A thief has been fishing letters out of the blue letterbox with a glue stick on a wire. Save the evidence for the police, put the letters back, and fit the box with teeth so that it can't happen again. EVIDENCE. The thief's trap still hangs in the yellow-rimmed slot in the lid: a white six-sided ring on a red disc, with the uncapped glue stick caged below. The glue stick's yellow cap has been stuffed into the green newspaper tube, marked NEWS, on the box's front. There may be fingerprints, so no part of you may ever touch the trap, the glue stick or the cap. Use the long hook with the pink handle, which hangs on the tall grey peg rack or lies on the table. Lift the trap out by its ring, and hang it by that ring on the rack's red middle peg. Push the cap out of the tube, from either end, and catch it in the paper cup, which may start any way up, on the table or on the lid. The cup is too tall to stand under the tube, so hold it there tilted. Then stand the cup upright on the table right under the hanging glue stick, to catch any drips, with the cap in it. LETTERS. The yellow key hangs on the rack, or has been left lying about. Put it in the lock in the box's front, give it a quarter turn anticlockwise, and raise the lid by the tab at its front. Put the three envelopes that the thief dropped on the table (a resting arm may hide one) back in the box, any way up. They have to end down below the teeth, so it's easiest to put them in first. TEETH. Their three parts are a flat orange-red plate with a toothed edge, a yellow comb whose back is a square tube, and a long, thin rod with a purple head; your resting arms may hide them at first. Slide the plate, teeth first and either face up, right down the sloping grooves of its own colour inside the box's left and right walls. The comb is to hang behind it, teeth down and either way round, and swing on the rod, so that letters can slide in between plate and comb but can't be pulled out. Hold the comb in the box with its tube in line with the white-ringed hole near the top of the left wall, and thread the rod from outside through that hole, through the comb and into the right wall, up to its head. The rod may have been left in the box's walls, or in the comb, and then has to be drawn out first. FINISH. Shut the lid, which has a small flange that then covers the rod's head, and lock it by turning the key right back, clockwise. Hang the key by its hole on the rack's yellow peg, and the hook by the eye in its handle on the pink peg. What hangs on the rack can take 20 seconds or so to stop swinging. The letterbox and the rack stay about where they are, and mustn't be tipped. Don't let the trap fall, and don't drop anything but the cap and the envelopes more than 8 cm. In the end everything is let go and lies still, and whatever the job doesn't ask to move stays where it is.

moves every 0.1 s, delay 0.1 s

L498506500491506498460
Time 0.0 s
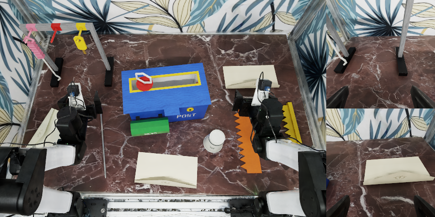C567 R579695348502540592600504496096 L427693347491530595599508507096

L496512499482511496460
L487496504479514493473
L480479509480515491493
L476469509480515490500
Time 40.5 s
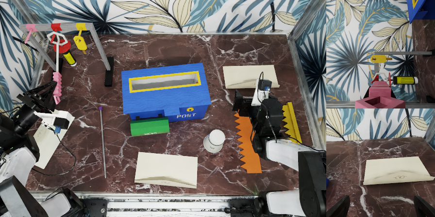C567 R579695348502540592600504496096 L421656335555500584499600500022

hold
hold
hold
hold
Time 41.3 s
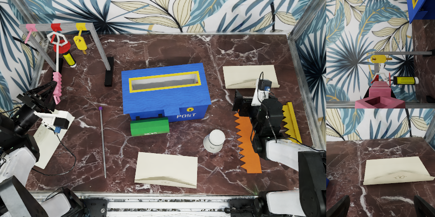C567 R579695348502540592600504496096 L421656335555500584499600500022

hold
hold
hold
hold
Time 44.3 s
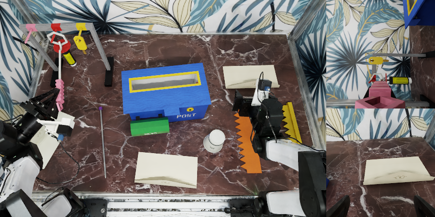C567 R579695348502540592600504496096 L423658330553501585500600498022

L498498495
L497497498
L497497499
L497497499
L498497499
L498497499
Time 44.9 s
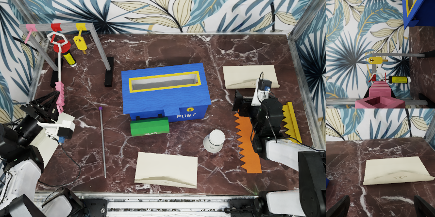C567 R579695348502540592600504496096 L423659328552501585500600498022

L499497499
hold
hold
hold
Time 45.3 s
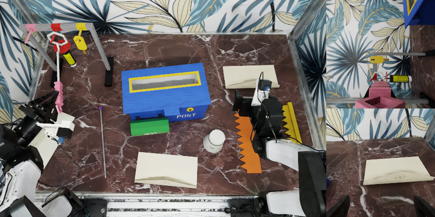C567 R579695348502540592600504496096 L423658328552501586500600499022

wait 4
R504509483493514501490 L507505482496503496490
R509517467486528502490 L514509463492505492490
R501513448485536503494 L515511449485503481490
R497507437486541502500 L516511446479502471490
R493502434491539501500 L508511462473499461490
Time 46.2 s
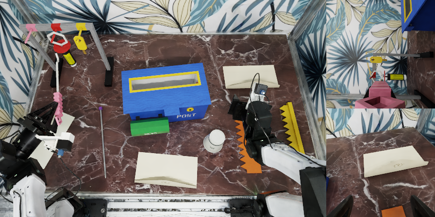C567 R575695340516547587598506479087 L424658317550502587505600496022

R493497436496537499500 L503512476469498454490
R490489444504530496500 L499513488468497449490
R487483450510524494500 L497509492469494449490
R480483451514511491500 L497504493472493452490
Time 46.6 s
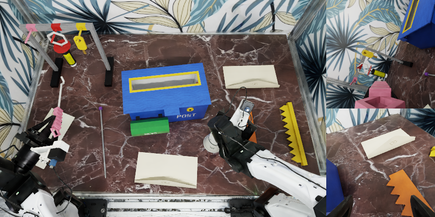C567 R562694324532552579590508458086 L424661309546506589541588474022

R473485451515501488500 L496502495473492453490
R475496444509487489500 L494505496473491453490
R479502441503477491500 L492507498473489453490
R495509449498477493500 L491508498473487455490
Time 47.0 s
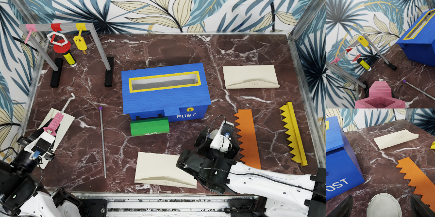C567 R545693307525544586595507469086 L422662307541510591575554460022

R507515458495479493500 L490509499472486455490
R512511477496488493500 L489510500472485456490
R511507489497495493500 L488512500472485456490
R509502496499499494500 L488514499471484457490
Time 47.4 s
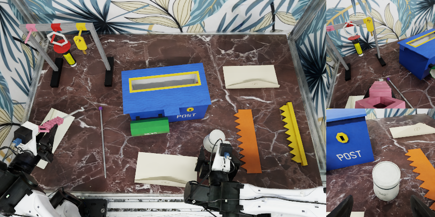C567 R543696294506547588599506490086 L419664307534519592593508464022

R509501498500500494500 L488514499471483458490
R508500499500500494500 L490514499471483460490
R508500499501500494500 L492514498470482461490
R507500499501500495500 L494515498470483462490
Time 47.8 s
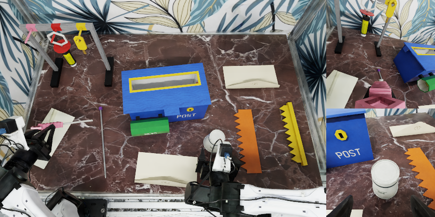C567 R544697294507548588599504490086 L414669307529533590592463484022

R505499500501500496500 L496516498469483463490
R504499500 L500519498469483463490
R502499501 L502520498468483464490
L503521497467483466490
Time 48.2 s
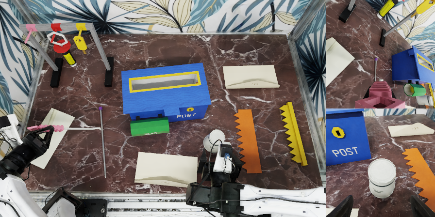C567 R545697294508548587600500490086 L412676307529550581572432516022

R500498501 L503521497466483467490
R500498501 L504521496465484468490
L505523495465485468490
L504522495465487468490
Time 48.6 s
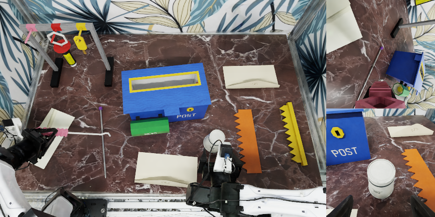C567 R545697294509547588600500490086 L412684306537565566543425550022

L504521494464488468490
L502520495465489467490
L502518495466489466490
L505519498469489466490
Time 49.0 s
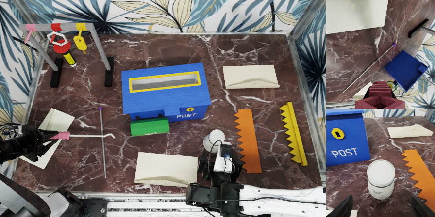C567 R545697294509547588600500490086 L411692306551572547514439578022

L508518500471489466490
L521512500479492474490
L532504501486496482490
L530496501493498488490
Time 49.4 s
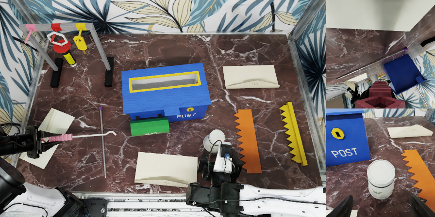C567 R545697294509547588600500490086 L411700306565568534493460592022

L523494501496499490490
L512493502498497493490
L509493501499497494490
L509493501499498494490
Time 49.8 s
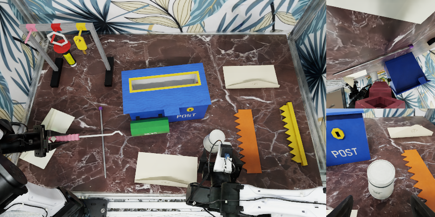C567 R545697294509547588600500490086 L416700306568566531493464593022

L509493500499498494490
L508494499498499494490
L507496498498499495490
L505497498498500496490
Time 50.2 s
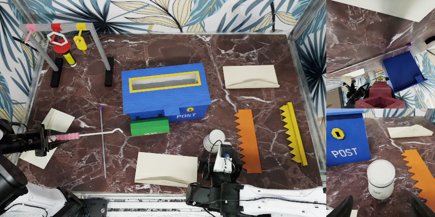C567 R545697294509547588600500490086 L417699307569564533489464593022

L504499498
L502500499
hold
hold
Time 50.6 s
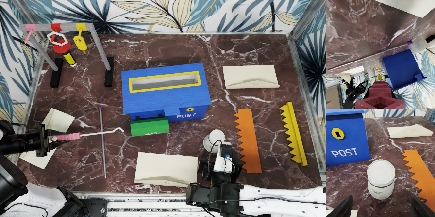C567 R545697294509547588600500490086 L418698306571563532488466593022

hold
hold
R490502513501496502500
R481504526502493504500
R484507535503494504500
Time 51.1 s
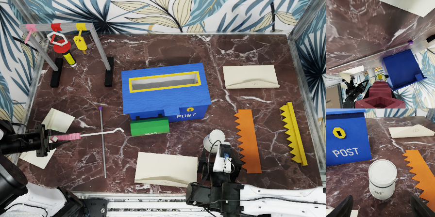C567 R545698295508546588600500491086 L418698306571563532488466593022

R485507537502494505500
R491510530500496502500
R499514524498498499500
R495509515498497500500
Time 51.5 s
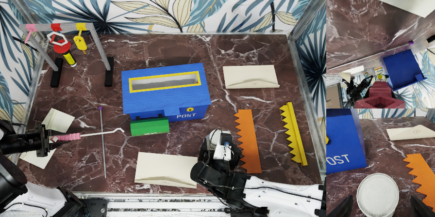C567 R548703305511545588599500488086 L418699306572562531488467594022

R492504508499496501500
R490499505500496503500
R492500503500497503500
R493501502499497502500
